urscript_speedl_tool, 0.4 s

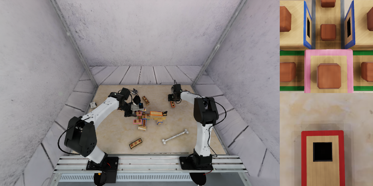R 328 758 574, 0 88 48, 100 0 -1, 57. L -34 633 336, 53 85 1, 2 0 -100, 31. Camera 784, 0 76 65, 100 0 0

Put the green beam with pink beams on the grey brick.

speedl(in_tool([-0.001, 0.000, 0.003, 0.00, 0.01, 0.00]), a=5) # right
rq_move(96) # right
speedl(in_tool([0.025, -0.005, -0.029, 0.04, 0.06, 0.02]), a=5) # left
rq_move(255) # left
